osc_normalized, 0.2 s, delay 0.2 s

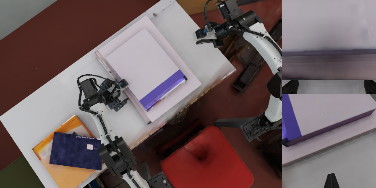R 450 -193 157, 17 68 -72, 97 -26 -2, 0. L 451 198 25, 6 -61 -79, -99 -13 2, 94. Camera 275 182 1283, 9 -5 -99, -49 -87 0

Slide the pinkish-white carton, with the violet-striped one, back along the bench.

[-0.001, -0.002, 0.002, 0.000, 0.000, 0.000, 1.00, 0.026, -0.135, 0.012, -0.023, -0.009, -0.008, -0.99]
